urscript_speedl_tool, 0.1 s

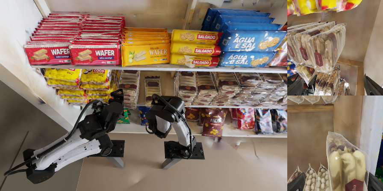R 97 806 470, 15 16 98, -5 99 -16, 90. L -106 607 382, 14 33 93, 6 -94 33, 91. Camera 852, 2 84 55, 100 -2 0

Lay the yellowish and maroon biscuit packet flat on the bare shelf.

speedl(in_tool([-0.001, -0.004, 0.000, 0.03, 0.02, -0.01]), a=5) # right
rq_move(0) # right
speedl(in_tool([0.000, 0.000, 0.000, 0.00, 0.00, 0.00]), a=5) # left
rq_move(3) # left
